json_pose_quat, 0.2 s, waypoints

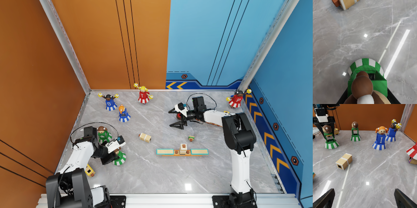R 424 -25 98, -2 97 -26, 100 2 1, 93. L 220 276 57, 22 -45 -86, -87 -49 3, 40. Camera -122 63 883, 64 0 -77, 0 -100 0
{"right": {"position": [0.424, -0.025, 0.098], "rotation": [0.432, -0.553, -0.569, -0.428], "gripper": 0.093}, "left": {"position": [0.220, 0.276, 0.057], "rotation": [0.143, 0.835, -0.485, 0.218], "gripper": 0.040}}

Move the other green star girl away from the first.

{"right": {"position": [0.425, -0.026, 0.098], "rotation": [0.435, -0.578, -0.556, -0.410], "gripper": 0.063}, "left": {"gripper": 0.071}}
